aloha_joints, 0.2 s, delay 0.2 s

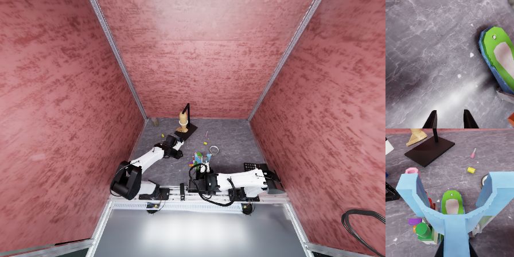R joints 91 90 65 -58 58 85, 141 -16 176, 85 7 -52, 6 -100 -4, 14. L joints -22 78 45 -32 20 0, 257 144 86, 24 -45 -86, -48 -83 30, 28. Camera -130 52 873, 64 0 -77, 1 -100 1
[-0.376, 1.361, 0.780, -0.564, 0.340, 0.005, 0.29, 1.582, 1.575, 1.134, -1.010, 1.013, 1.482, 0.15]

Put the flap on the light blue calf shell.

[-0.385, 1.454, 0.842, -0.622, 0.097, -0.322, 0.31, 1.566, 1.434, 1.090, -0.927, 0.993, 1.266, 0.00]
